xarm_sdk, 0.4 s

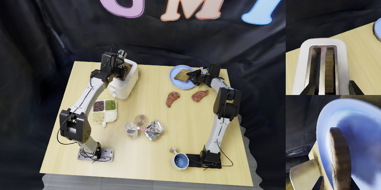R 561 -258 59, 51 68 -53, -36 -40 -85, 33. L 458 181 248, 70 -28 -65, -37 -93 -1, 50. Camera -100 44 1002, 46 1 -89, 6 -100 1
right.set_servo_cartesian([561.0, -257.5, 59.1, -122.2, 2.3, -38.2])
right.set_gripper_position(302)
left.set_servo_cartesian([458.1, 181.4, 248.4, -179.5, -49.1, -22.2])
left.set_gripper_position(458)

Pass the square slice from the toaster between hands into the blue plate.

right.set_servo_cartesian([534.0, -290.8, 82.6, -126.7, 1.7, -38.4])
right.set_gripper_position(310)
left.set_servo_cartesian([458.1, 181.4, 248.4, -179.7, -49.1, -22.1])
left.set_gripper_position(461)
